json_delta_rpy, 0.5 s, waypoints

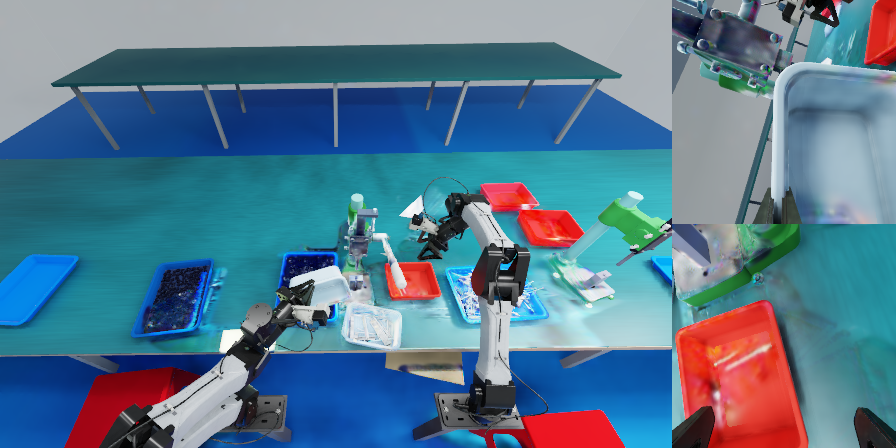R 458 -236 126, -1 59 -81, 95 -25 -19, 92. L 271 134 216, 80 -59 -3, -23 -26 -94, 6. Camera -107 59 876, 68 0 -74, -1 -100 -1

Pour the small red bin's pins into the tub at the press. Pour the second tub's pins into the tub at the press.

{"right": {"rotation": {"roll": 0.1, "pitch": 0.0, "yaw": 0.0}, "grip": 1.00}, "left": {"position": {"x": 66.0, "y": 150.8, "z": -6.3}, "rotation": {"roll": -29.2, "pitch": 36.2, "yaw": 20.0}, "grip": 0.00}}
